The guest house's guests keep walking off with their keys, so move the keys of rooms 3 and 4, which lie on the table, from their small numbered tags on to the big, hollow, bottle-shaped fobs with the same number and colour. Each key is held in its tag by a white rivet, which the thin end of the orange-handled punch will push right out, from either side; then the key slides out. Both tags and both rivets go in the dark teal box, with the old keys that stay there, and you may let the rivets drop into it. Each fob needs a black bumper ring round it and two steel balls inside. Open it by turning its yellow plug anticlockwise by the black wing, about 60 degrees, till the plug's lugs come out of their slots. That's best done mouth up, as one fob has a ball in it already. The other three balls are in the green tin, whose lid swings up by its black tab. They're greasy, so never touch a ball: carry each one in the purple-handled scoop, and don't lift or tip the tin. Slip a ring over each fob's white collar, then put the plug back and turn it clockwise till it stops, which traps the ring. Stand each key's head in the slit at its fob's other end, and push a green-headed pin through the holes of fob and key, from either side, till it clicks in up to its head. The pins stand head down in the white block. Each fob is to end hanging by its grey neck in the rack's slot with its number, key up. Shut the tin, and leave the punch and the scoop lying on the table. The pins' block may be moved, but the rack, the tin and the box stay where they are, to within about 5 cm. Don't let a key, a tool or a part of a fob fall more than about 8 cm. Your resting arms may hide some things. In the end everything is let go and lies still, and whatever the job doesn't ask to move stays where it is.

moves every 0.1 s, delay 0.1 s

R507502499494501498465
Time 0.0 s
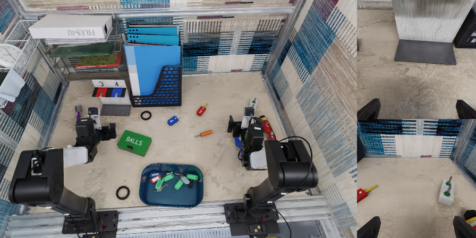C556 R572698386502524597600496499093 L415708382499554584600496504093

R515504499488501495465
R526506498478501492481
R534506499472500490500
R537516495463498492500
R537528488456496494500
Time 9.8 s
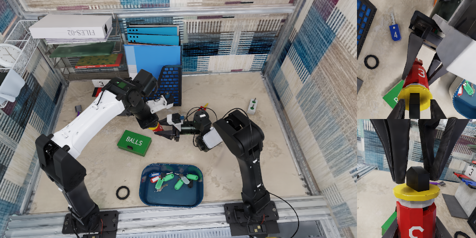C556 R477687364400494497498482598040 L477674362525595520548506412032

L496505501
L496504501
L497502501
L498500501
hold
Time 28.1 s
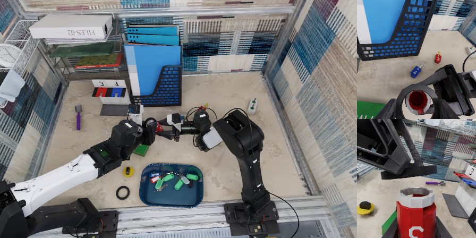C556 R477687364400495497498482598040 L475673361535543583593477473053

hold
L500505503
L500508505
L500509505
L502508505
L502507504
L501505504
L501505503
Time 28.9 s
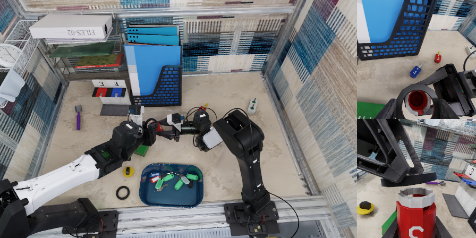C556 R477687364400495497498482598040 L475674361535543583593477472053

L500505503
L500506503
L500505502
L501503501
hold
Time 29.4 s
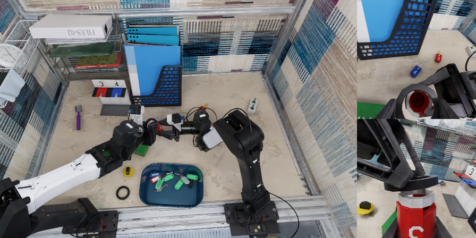C556 R477687364400495497498482598040 L475675362535543583593477473053

hold
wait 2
L500501501
L500502501
L500504501
L501505501
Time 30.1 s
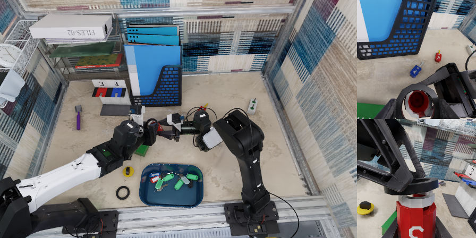C556 R477687364400495497498482598040 L475676362536544583593477472053

L501505501
L502504502
L502502502
L502502503
L502502503
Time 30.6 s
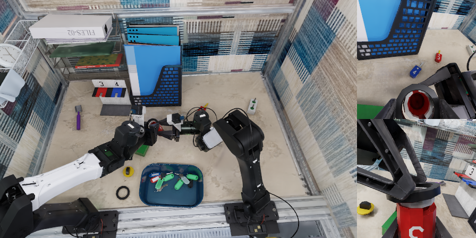C556 R477687364400495497497482598040 L476677363536543583593477472053

L502503503
L502503503
L502502503
L502501502
L501502501498500501490
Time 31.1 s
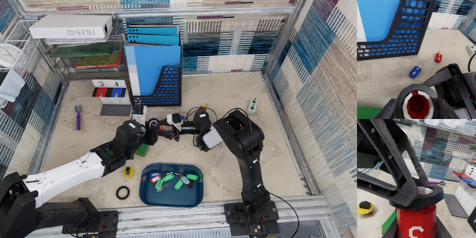C556 R477687364400495497498483598040 L477678364536543583593477472053

L501502500497500502490
L500503499495500504490
L500503499495500503490
L500503499496500503490
L500503499497500502490
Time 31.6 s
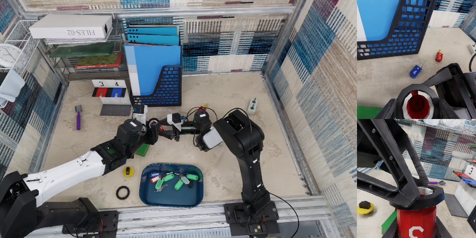C556 R477687364400495497498483598040 L477678364535545582593478472053

L500503499497500502490
L500503499497500502490
L500503499
L500502499
L500502499
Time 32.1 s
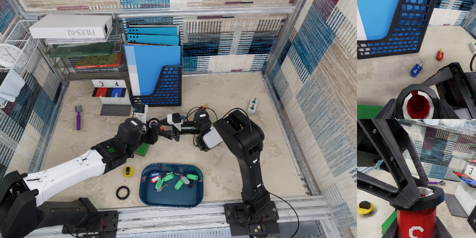C556 R477687364400495497498483598040 L477678364535547581594479472053

L500502499
L500502499
L500502499
L500502499
L500502499
L500502499
hold
L500502499
hold
L499502500
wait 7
L500502499500500500514
L500502499500500500514
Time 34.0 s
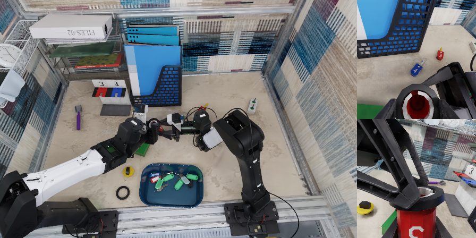C556 R477687364400495497498483598040 L477678364534547581594479473053

L500501500500500500512
R501502501 L500496501
R502504503498501498490 L501490502503500497500
R502504503497501498490 L502490502503500497500
R501504503497501498490 L498478500503500497500
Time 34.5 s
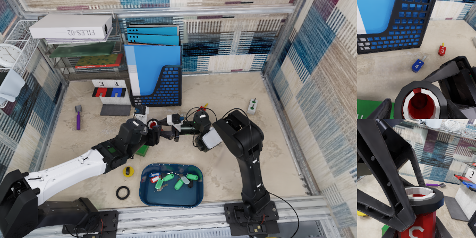C556 R477686363400494496497481598040 L476681363534551579594480473065

R501503502 L494467498503500498500
R501502502 L475461491502501503500
L458460486502502508500
L446490481500504513500
L444522477497506517500
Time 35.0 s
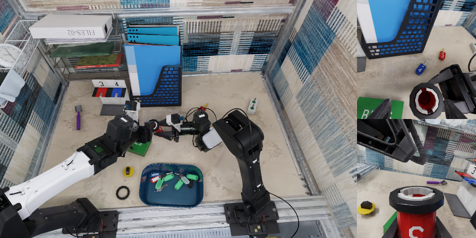C556 R477688363400496496497484599040 L468670361533548582594481473065

R501497500 L453557478495507518500
R501497500 L462576479493508517500
R500497500 L472573483496509513500
R500497500 L478559490500509509500
R500497500 L487537497505508505500
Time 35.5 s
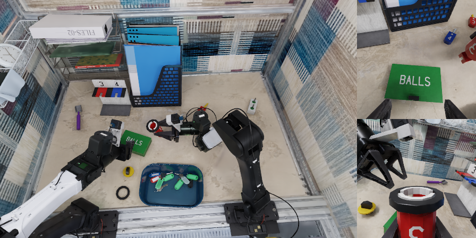C556 R477688363400496496497484599040 L447695351524562575596496473065

R500498500 L492523501507508502500
L500504505508507500500
L504495507507505500500
L507489507506505500500
L505491505505503500500
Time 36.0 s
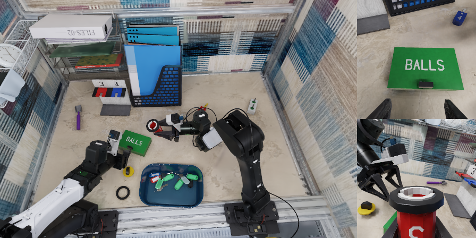C556 R477687363400495496497483599040 L443706350525562574595499468065

L503493504504503500500
L504494503503502500500
L503495502
L502497501
L500498501
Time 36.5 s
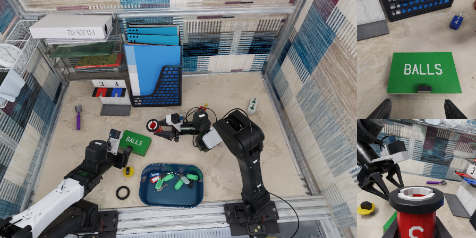C556 R477687363400495496497483599040 L443705351527560575594500466065

L500498501
hold
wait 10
L505505503500499500476
L511511506500499500476
L514517509500499500488
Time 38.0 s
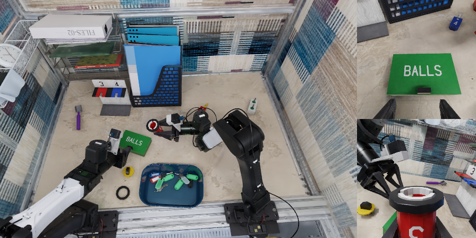C556 R477687364400495496497483599040 L444704351527559576594501466048

L511521511
L505519512502496499500
L502516512503496498500
L500512507502497498500
L499507502502498498500
